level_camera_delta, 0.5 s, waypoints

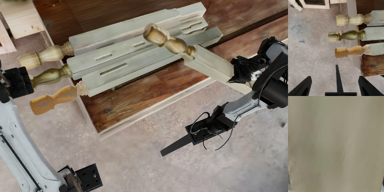R 535 828 469, -27 96 10, -6 8 -99, 56. L -247 592 244, -17 90 41, 91 -1 40, 79. Camera 896, 17 91 38, 98 -18 0

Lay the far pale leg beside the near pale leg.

R335402470503456453460 L500500500500500500499
